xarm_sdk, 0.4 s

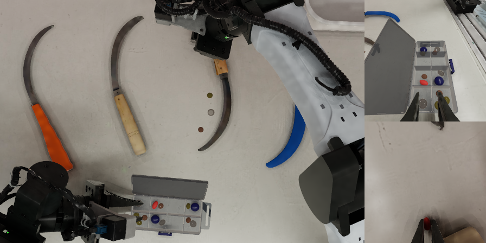R 488 -52 14, 7 36 -93, 98 -21 -1, 9. L 156 63 33, -6 -88 -47, -100 8 -3, 24. Camera 277 0 676, 7 -3 -100, 0 -100 4
right.set_servo_cartesian([487.7, -52.1, 14.2, -179.4, -21.3, 77.7])
right.set_gripper_position(83)
left.set_servo_cartesian([156.0, 63.4, 32.7, -176.9, -61.9, -97.4])
left.set_gripper_position(213)

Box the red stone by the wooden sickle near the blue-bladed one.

right.set_servo_cartesian([478.0, -49.7, 38.3, -179.4, -21.7, 74.8])
right.set_gripper_position(14)
left.set_servo_cartesian([154.8, 64.5, 30.7, -177.8, -61.3, -96.3])
left.set_gripper_position(215)
